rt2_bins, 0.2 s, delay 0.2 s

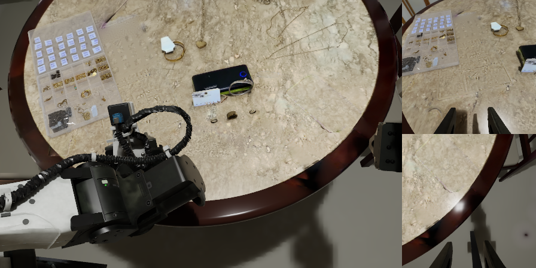R 265 -266 125, 49 -1 -87, 0 -100 1, 35. L 251 164 104, 82 30 -49, 30 -95 -7, 35. Camera 42 -13 568, 44 11 -89, 10 -99 -7

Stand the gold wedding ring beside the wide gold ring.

0 128 128 128 128 128 128 156 128 128 128 128 128 129 158
